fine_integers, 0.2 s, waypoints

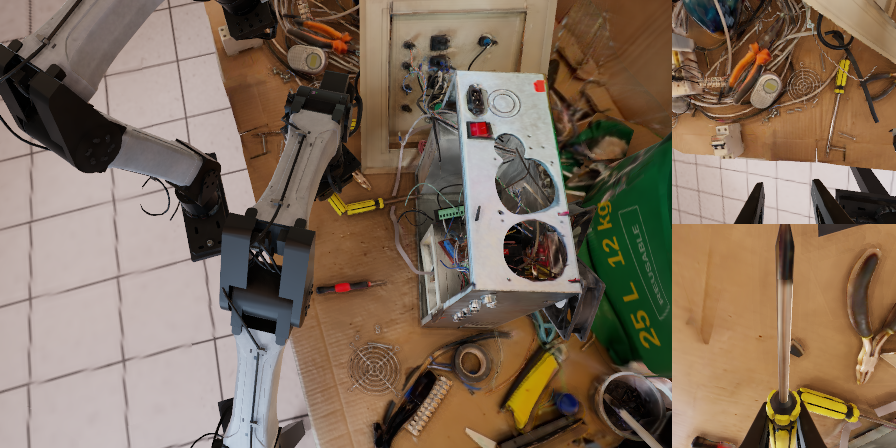R 232 169 56, 3 -4 -100, 94 35 2, 19. L 195 392 250, 32 26 -91, 1 -96 -27, 35. Camera 146 -170 817, 10 34 -94, 96 -28 0
23210,16903,5638,17636,25438,-211,1908,19496,39219,25045,-28330,558,-4597,3496

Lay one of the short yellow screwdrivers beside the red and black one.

22416,16073,7255,23176,21348,-265,0,19443,39197,25034,-28271,446,-4565,3473
